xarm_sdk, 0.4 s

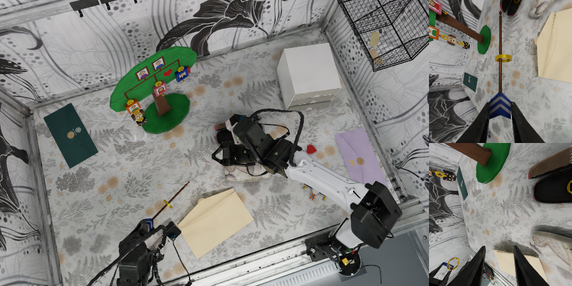R 344 -26 138, 30 59 -75, -14 -75 -65, 45. L 205 232 191, 67 -19 -71, -72 -38 -58, 31. Camera 116 69 1112, 27 -9 -96, -31 -95 0
right.set_servo_cartesian([344.0, -25.5, 137.8, -139.2, -8.2, -17.6])
right.set_gripper_position(421)
left.set_servo_cartesian([205.3, 231.7, 190.5, -141.0, -23.5, -79.8])
left.set_gripper_position(289)

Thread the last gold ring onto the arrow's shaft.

right.set_servo_cartesian([367.7, -71.6, 109.3, -159.3, -21.5, -13.6])
right.set_gripper_position(423)
left.set_servo_cartesian([205.3, 231.5, 190.7, -141.0, -23.6, -79.8])
left.set_gripper_position(0)
